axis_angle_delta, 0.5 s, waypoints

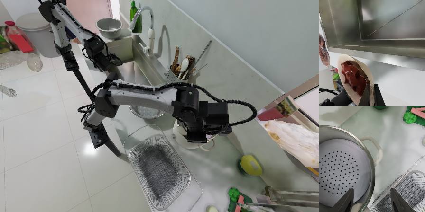R 378 -651 459, 36 -30 -88, -65 -76 0, 55. L 182 111 311, 17 57 -81, -9 -81 -58, 6. Camera 101 -679 953, 35 39 -85, 85 -52 11

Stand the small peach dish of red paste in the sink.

right position: 0.0 0.0 0.0; gripper: 5.5
left position: 10.8 11.5 -5.6; rotation: 0.35 0.01 0.94 9.7; gripper: 0.0
